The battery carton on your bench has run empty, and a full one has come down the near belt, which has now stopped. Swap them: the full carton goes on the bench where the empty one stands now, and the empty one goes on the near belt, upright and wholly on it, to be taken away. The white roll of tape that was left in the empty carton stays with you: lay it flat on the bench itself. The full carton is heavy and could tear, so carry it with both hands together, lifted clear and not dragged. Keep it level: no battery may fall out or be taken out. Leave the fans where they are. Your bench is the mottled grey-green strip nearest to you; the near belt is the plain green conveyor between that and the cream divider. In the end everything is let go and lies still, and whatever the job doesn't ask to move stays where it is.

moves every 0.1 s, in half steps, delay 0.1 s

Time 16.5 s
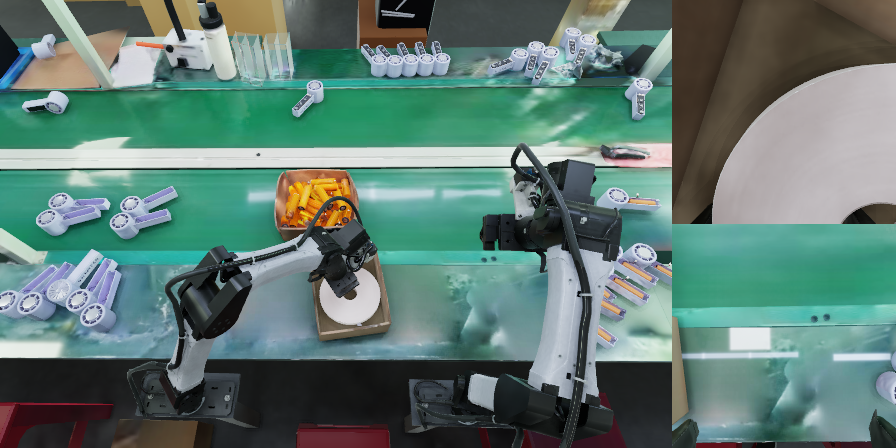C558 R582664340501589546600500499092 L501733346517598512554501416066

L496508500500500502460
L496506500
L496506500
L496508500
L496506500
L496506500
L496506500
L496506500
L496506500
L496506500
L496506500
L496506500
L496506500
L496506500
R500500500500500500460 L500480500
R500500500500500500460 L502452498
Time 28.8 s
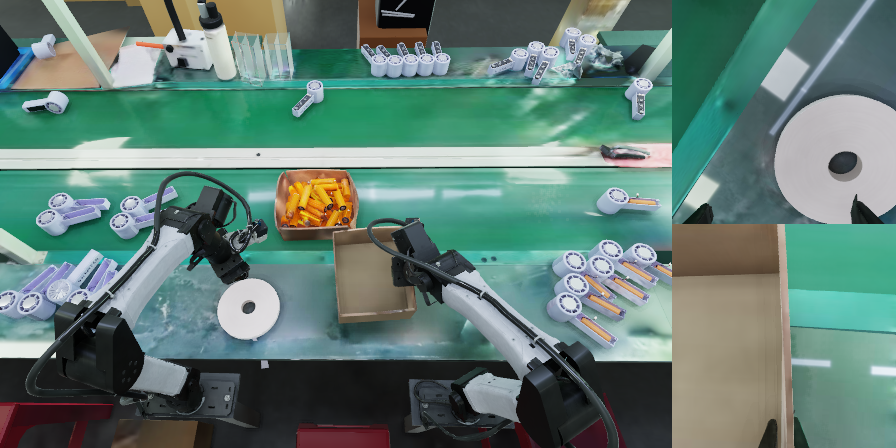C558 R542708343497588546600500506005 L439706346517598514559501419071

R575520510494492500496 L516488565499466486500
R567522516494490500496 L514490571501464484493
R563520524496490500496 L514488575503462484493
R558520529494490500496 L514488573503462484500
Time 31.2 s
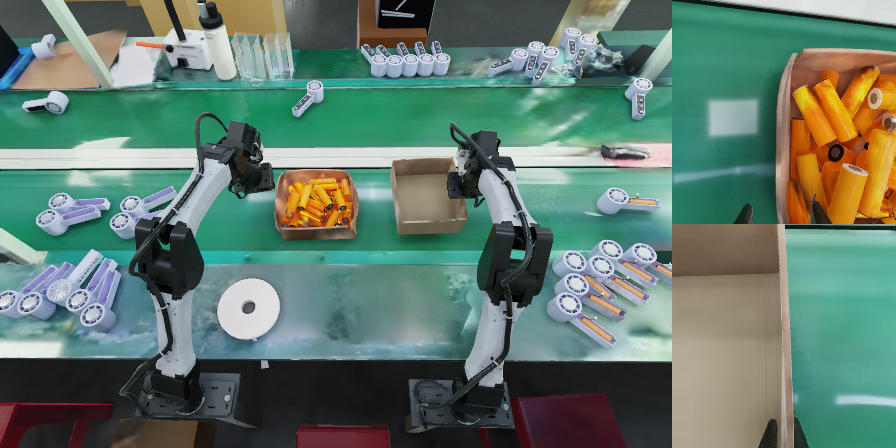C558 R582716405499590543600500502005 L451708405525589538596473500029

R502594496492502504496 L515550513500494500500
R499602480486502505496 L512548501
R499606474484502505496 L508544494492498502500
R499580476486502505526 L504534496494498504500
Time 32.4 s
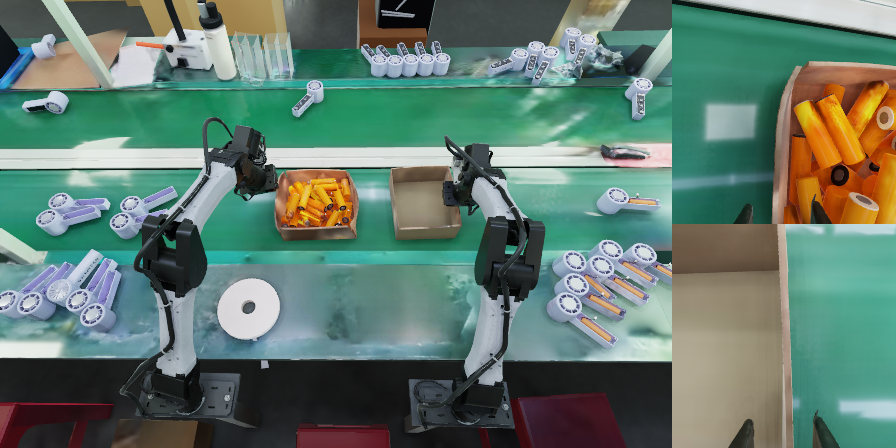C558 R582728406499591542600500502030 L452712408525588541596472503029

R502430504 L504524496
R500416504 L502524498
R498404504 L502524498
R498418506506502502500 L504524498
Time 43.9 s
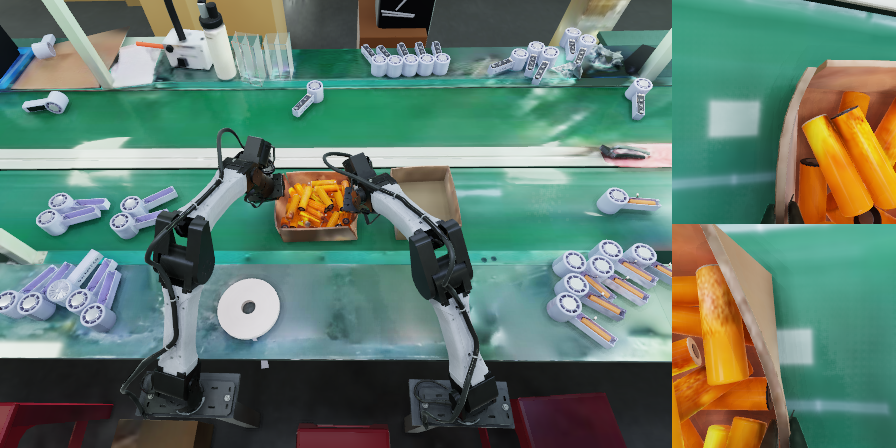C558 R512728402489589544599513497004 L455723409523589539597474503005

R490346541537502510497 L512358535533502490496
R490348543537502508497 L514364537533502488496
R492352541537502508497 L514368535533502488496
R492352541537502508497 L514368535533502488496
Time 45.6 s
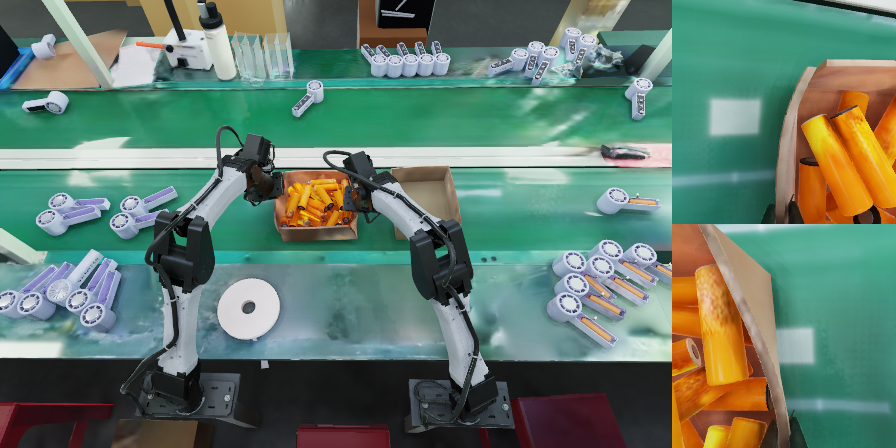C558 R512727402489589544599514497004 L455722409523590538597474503005

R498488504 L498484504
R498488504 L498484504
R495440514510500505497 L505436514512500497496
R491392527518500507497 L507390526520500495496
R488344535529500512497 L514344533531502490496
R488352541533502512497 L512350539533502490496
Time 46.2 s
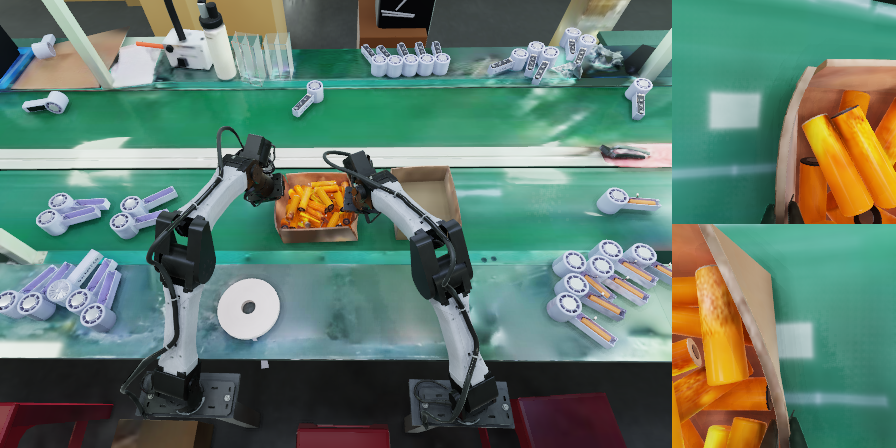C558 R513726401489590542599513497004 L455722408523591535597474504005

R485322545543502518497 L516320543543502486496
R482336533537502518497 L514334533539504486496
R483346527535500516497 L516346527537504486496
R481354525531500516497 L513354523533502486496
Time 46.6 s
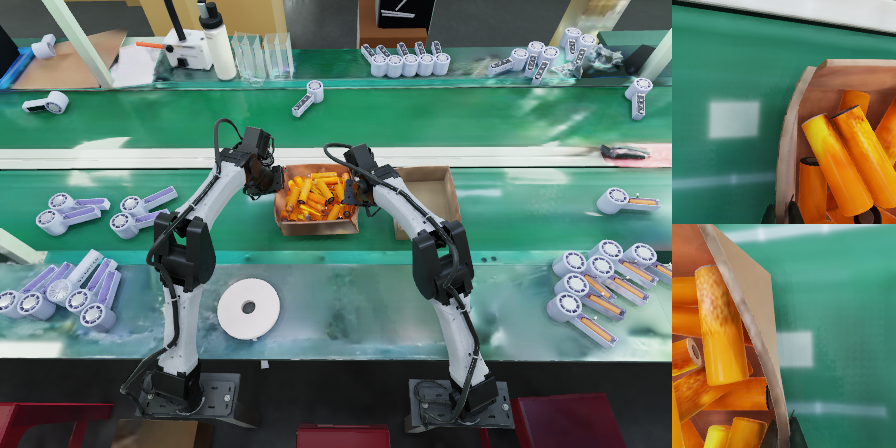C558 R513721404489588546599513497004 L455716411523589540596474502005

R481356523531500516497 L513358521531502486496
R481356523531500518497 L513358521533502486496
R481360523531500518497 L511358521533502488496
R479360521531500518497 L511360519531502488496
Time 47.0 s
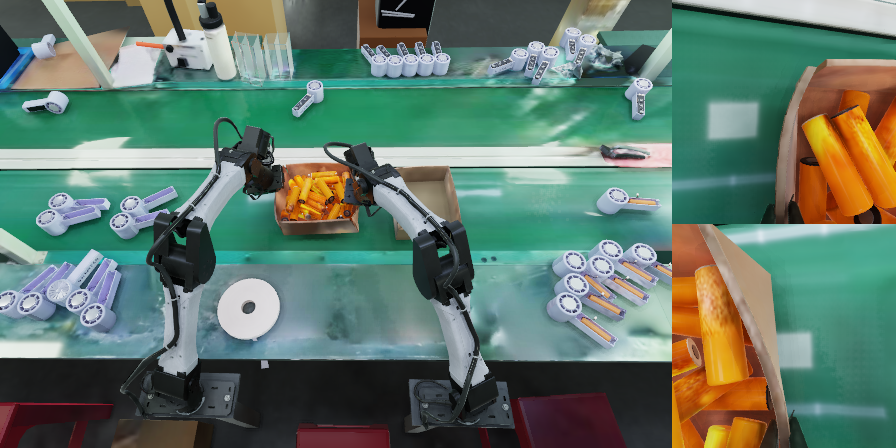C558 R513720404490588546599513497004 L455716411524589540596473502005

R479360521531500518497 L511360519531502488496
R481360521529500518497 L511358521531502488496
R479360521529500518497 L511360521531502488496
R479360521531500518497 L511360521533502488496
R483336519539500518497 L511334517541502488496
R483336519539500518497 L511334515541502488496
R483342513535500516497 L509340512537502488496
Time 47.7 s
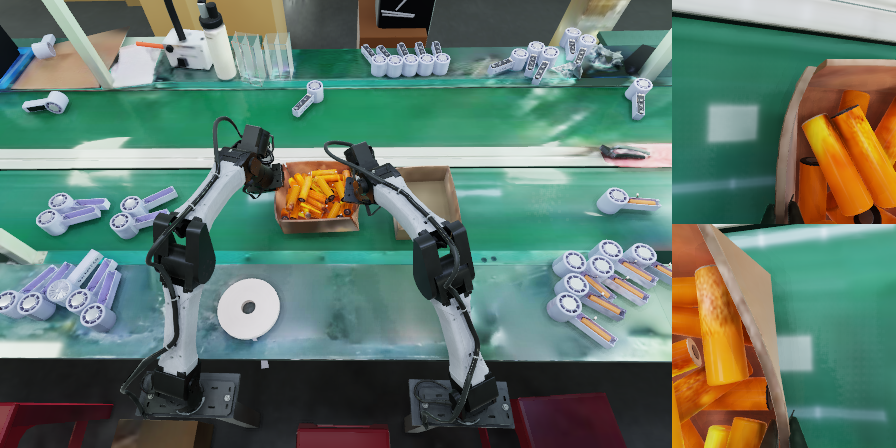C558 R513718406490586549599513497004 L456714412524587543596473501005

R482336505537500516497 L508332502539502488496
R482354503533500516497 L508354502535502490496
R491364474529500516497 L515362473530500490496
R499370446525500517497 L523368445526500491496
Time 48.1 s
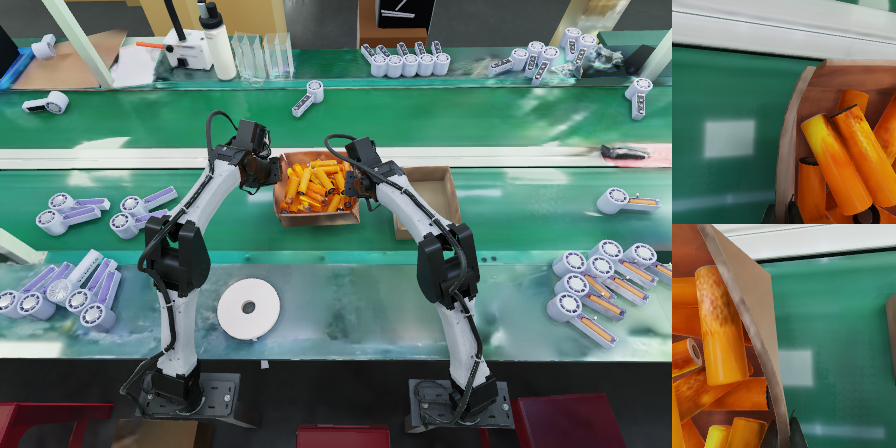C558 R513711406489583555599514499004 L456706412525584549596472499005

R499376446521500515497 L523374445524500491496
R497384446523498515497 L525382443524498491496
R499398442523498515497 L524394437526498491496
R500410436519498515497 L526406432522498491496
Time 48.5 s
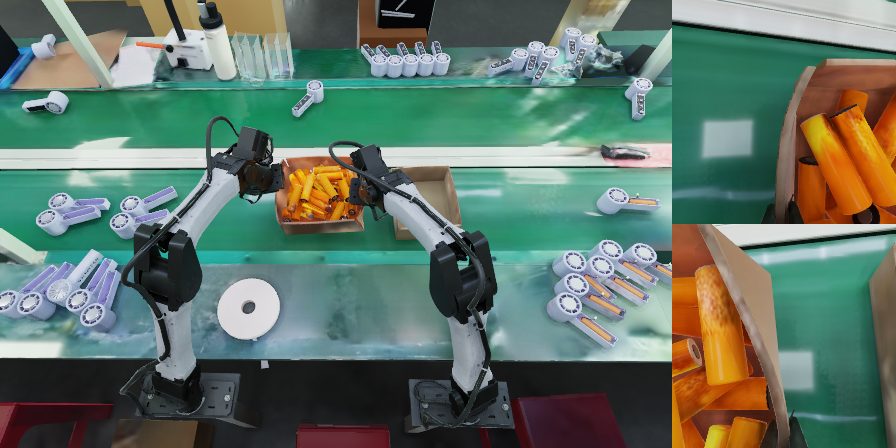C558 R516708397489582556599514499004 L459703402525583549596471500005

R500418434519498515497 L528412430520498491496
R498422436521498515497 L528414432522498491496
R497424438519498515497 L526418434522498491496
R498428436519498515497 L528420432520496491496
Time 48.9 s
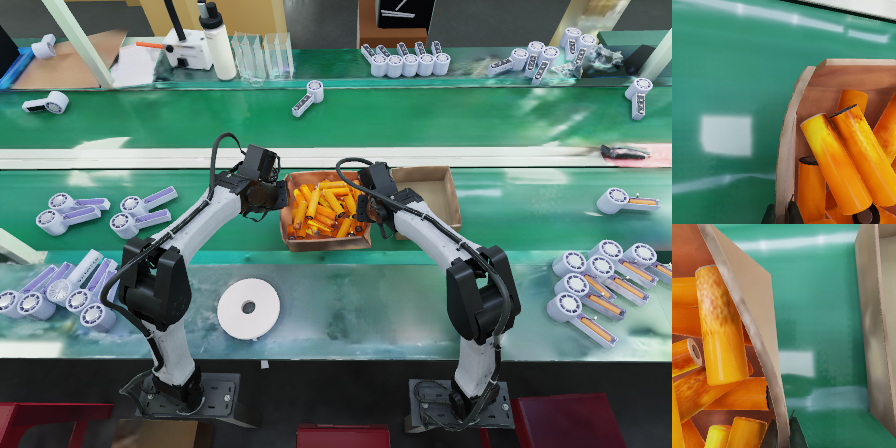C558 R520709384489583554599513500004 L462704389525584548596471501005

R498432436519498515497 L528422432522496491497
R497434438519498515497 L528426436520496491496
R497436438519498513497 L526428434519496489496
R497440438519498513497 L528432434519496489497
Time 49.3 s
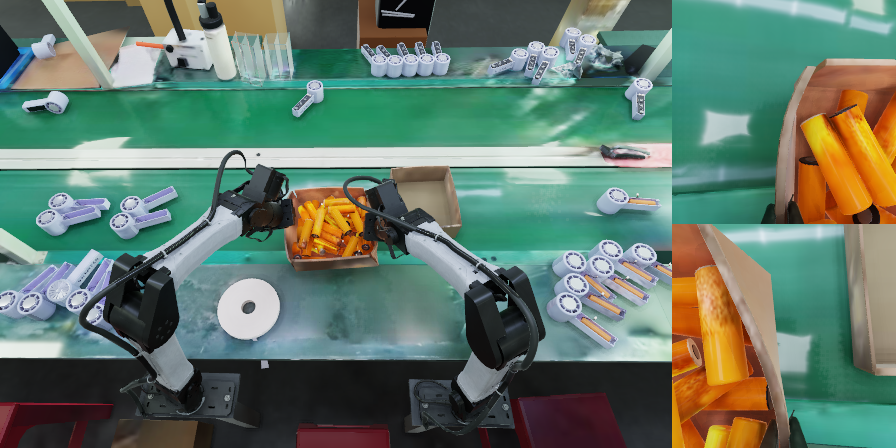C558 R524710372488584554599513501004 L466705377524584548596472502005

R495444440517498513497 L526434436519494489496
R497446440517498513497 L528436436519494489497
R497448438517498513497 L530438436519494489497
R495450442517500513497 L531440440517496489497
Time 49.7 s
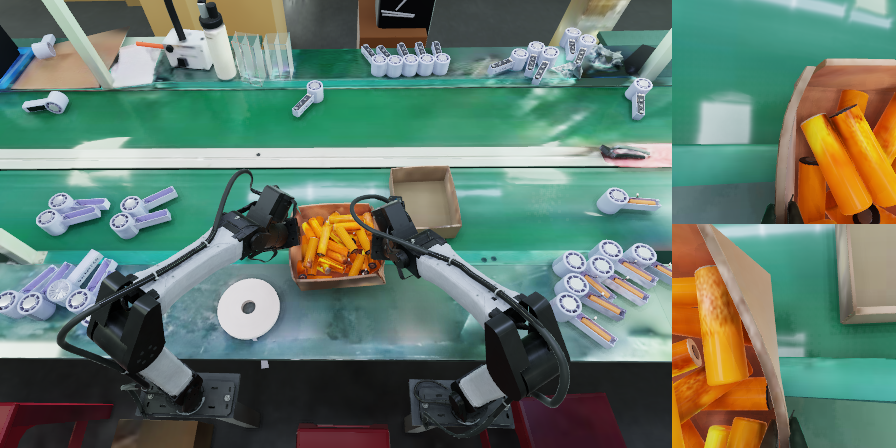C558 R528710359488584553599513502004 L470706363524585548596472503005

R495452442517498513497 L531442438517496489496
R494458436515498515497 L530446434515494489497
R495460438515498515497 L528450434515494487496
R491476444513496513497 L529468440513494487496
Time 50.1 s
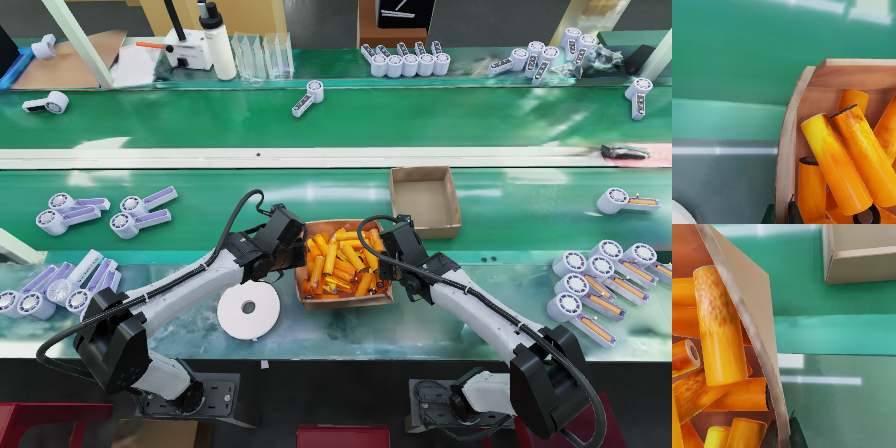C558 R532711347489584554599512502004 L474706351523585548596472504005

R489492451513496513497 L527482446513494487496
R486490469513498513497 L524480467513494487496
R481498489513498513497 L519488489513494487496
R474506505515498515497 L518494507517496487496
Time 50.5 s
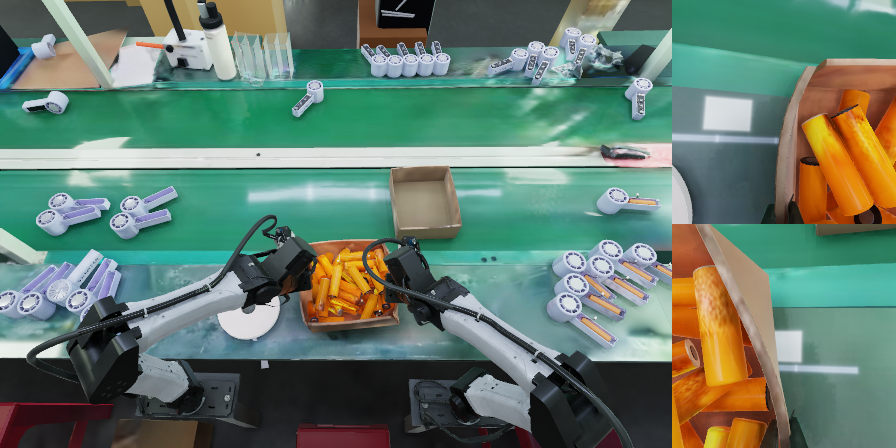C558 R534716337489584552599512502004 L476712340521585547596473505005

R478516503511498513497 L514506507513498489496
R480524497503498510497 L510516501504498492496
R483528489494498508497 L504522496498500496496
R485534485490496507497 L496530492494500500496
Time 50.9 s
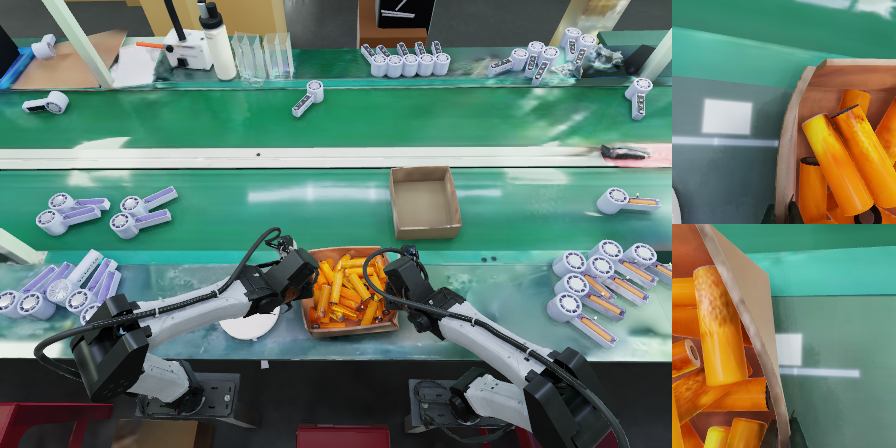C558 R534723335488584553599512503004 L476719338521585548596473506005

R487524489494496504497 L494520496498500502496
R487524489494496504497 L492522496498500502496
R487520489494496504522 L492520496498500502521
R487518489494496504522 L492516496496500504521
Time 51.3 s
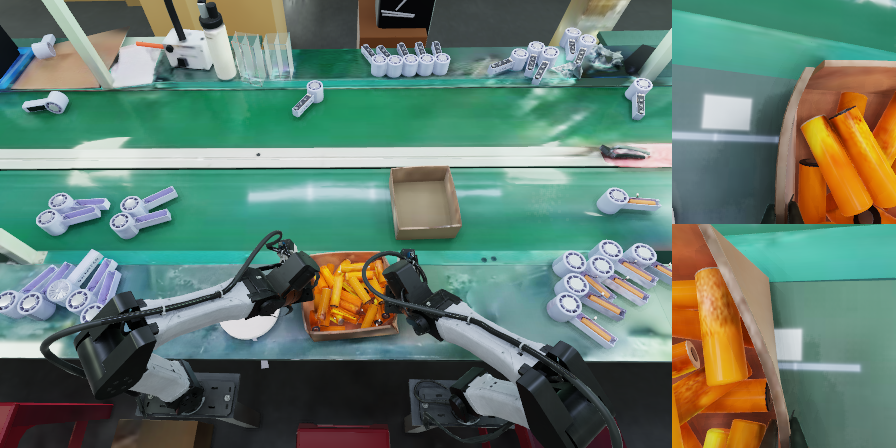C558 R534726335488585552599512502008 L476722338521586547596473506008

R491514488494496502514 L492506498498502502514
R501518488492500500500 L494490506
R503518488492500500500 L494486506
R503518488492500500500 L494486508
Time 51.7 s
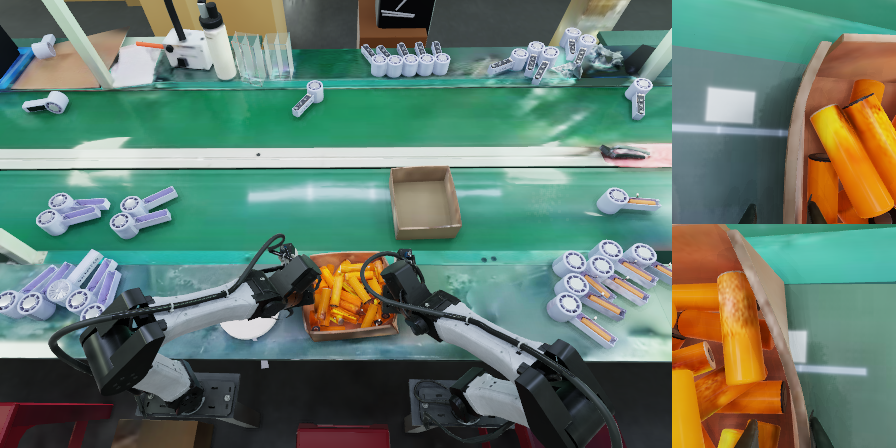C558 R532726335486584552599514504025 L476725336520588544596475507024

R507492486492500498500 L488458509
R511464485492500498500 L480432507
R512424493 L477394511508500496500
R506392508502500508500 L475366515512500495500
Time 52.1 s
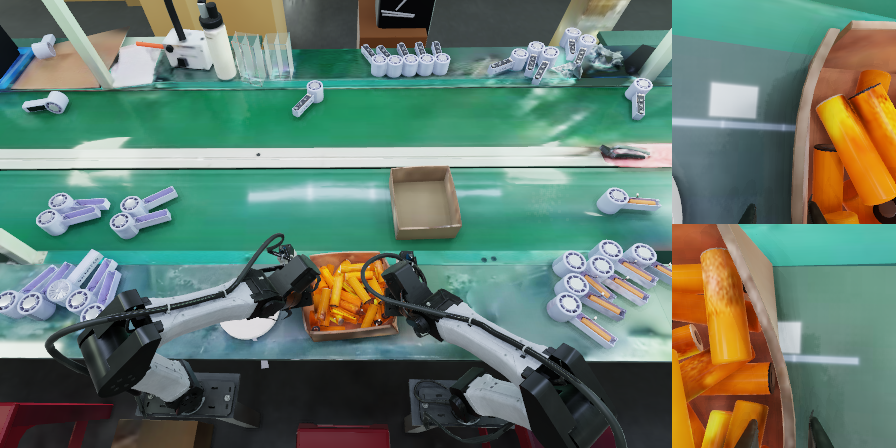C558 R534724332488587548599511504025 L474723334519590541597477507025

R507382510504500508525 L475350525516500493525
R510382507502498506525 L476344531518500491525
R506422506502498504512 L486380531519500489512
R502460506 L494416528517502489500
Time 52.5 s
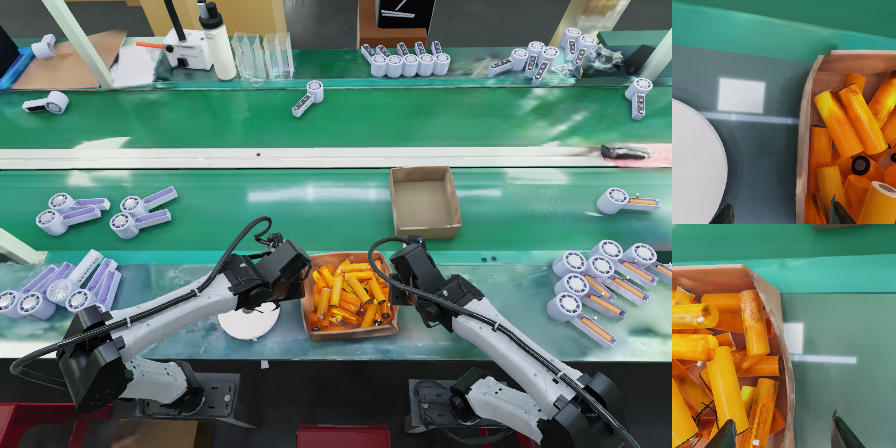C558 R535706333487586550599513504050 L470707333517590540597478508049

R504492500 L493448520514502493500
R504498498 L493456520512500495500
R504498498 L493456520512500493500
R504498498 L493454520512500493500
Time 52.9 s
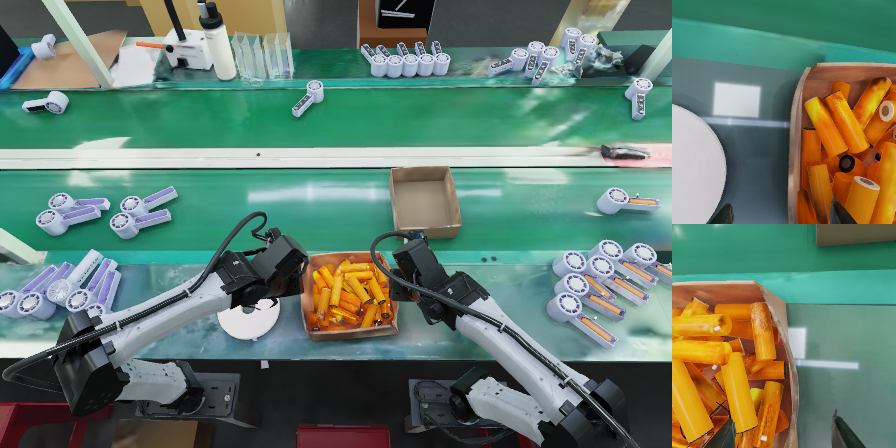C558 R535703333486585551599514505050 L470704334518589541597477507050

R504498498 L493454520512500493500
R504498498 L493454520512500493500
R504498498 L493454520512500493500
R502496500 L493454520512500493500
R500496500 L497460516512500495500
L497474510508500498500
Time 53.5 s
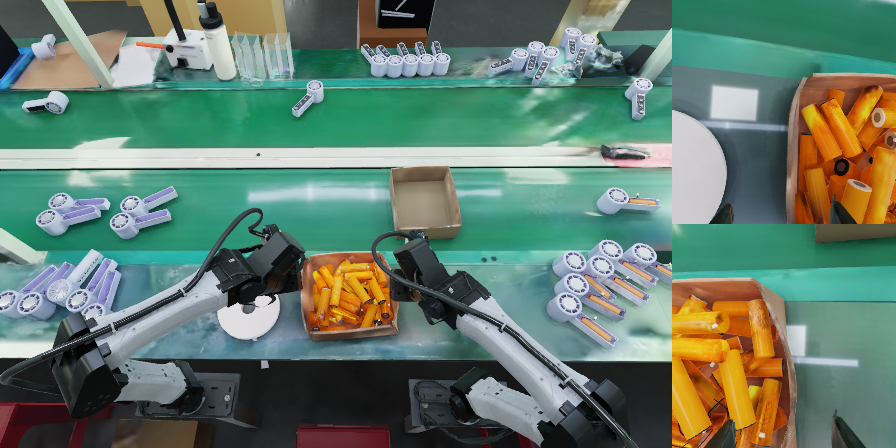C558 R536703333486586550599514505050 L470701335520588543597475507050

L496490506
L494496504
L494496504
L494496504
L494496504
L494496504
L496496504
L496496504
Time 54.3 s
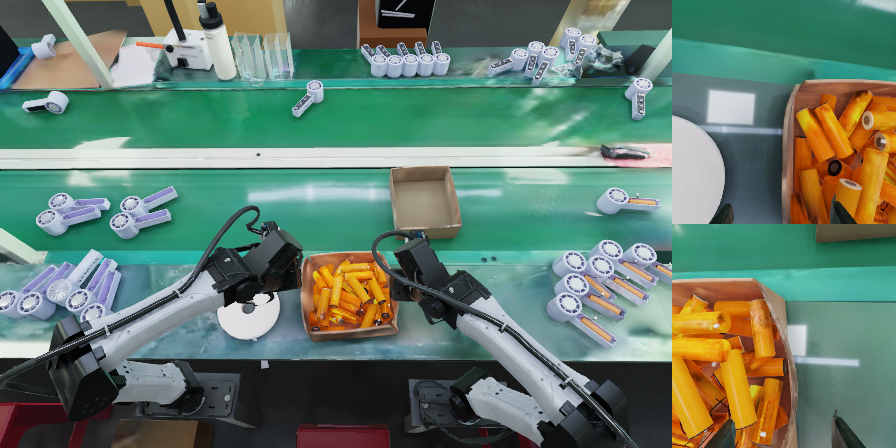C558 R536703333485586550599514505050 L470699336521587545596474506050

L498498504
hold
hold
hold
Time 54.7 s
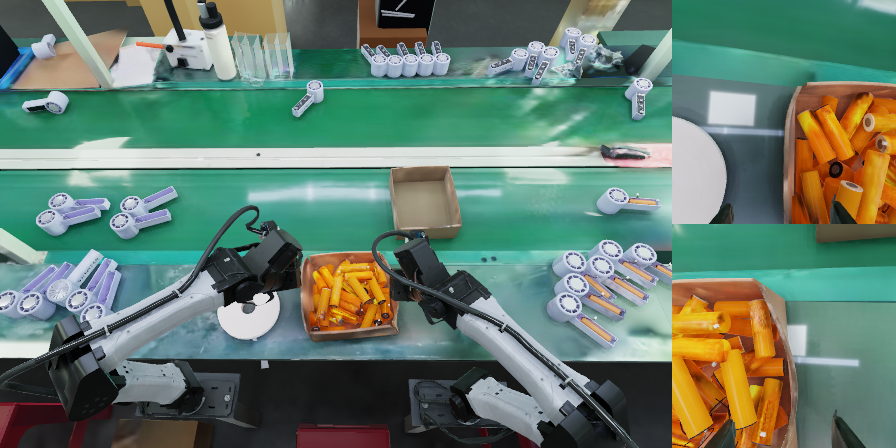C558 R536703333485586550599514505050 L470699336520587545596474506050

hold
hold
hold
hold
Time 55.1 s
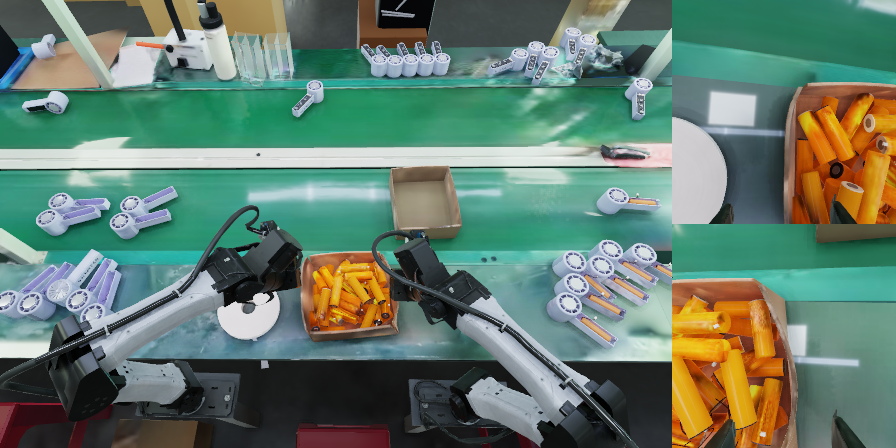C558 R536703333485586550599514505050 L470699336520587545597474506050

hold
hold
hold
hold
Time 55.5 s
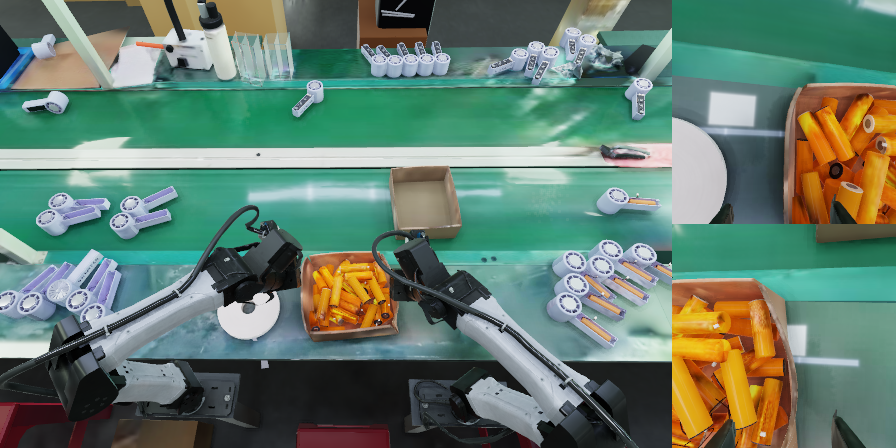C558 R536703333485586550599514505050 L470699336520587545596474506050

hold
hold
